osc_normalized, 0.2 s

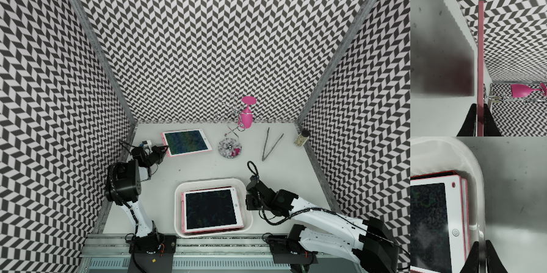R 167 -129 74, 33 25 -91, 8 -97 -24, 8. L 461 294 100, 80 -55 -24, 9 -28 95, 6. Camera -108 69 910, 63 1 -78, 0 -100 -1

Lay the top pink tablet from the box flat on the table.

[0.002, 0.000, 0.000, 0.000, 0.000, 0.000, 1.00, -0.006, -0.003, -0.033, -0.012, 0.022, 0.008, 1.00]
